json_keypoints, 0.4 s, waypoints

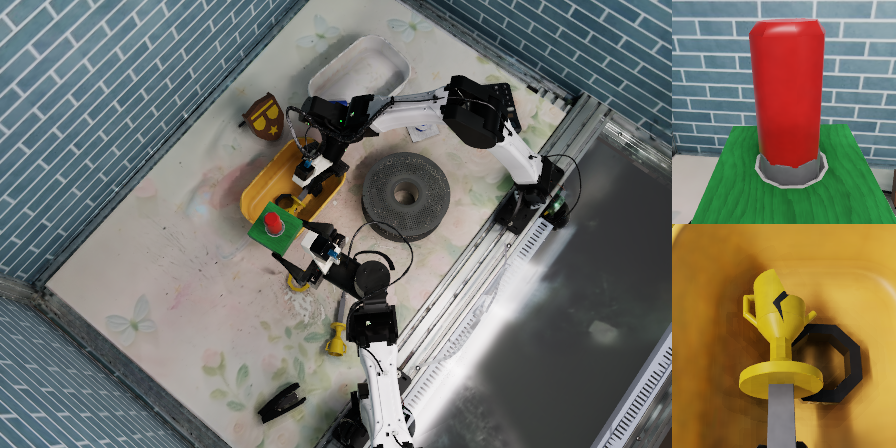R 410 10 51, 1 76 -65, 100 -1 0, 11. L 310 173 317, 99 10 0, 10 -99 2, 72. Camera 72 344 1417, 17 -21 -96, -79 -62 0
{"right": {"points": [409.1, -81.3, 129.4, 394.5, 9.7, 51.1, 425.8, 9.4, 51.1]}, "left": {"points": [190.6, 160.2, 316.9, 314.7, 127.0, 317.8, 305.2, 218.2, 315.8]}}

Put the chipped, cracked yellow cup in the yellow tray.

{"right": {"points": [406.3, -78.9, 125.5, 396.7, 13.9, 49.4, 416.7, 13.9, 49.4]}, "left": {"points": [190.6, 160.1, 316.9, 312.6, 147.2, 317.3, 307.3, 197.9, 316.2]}}
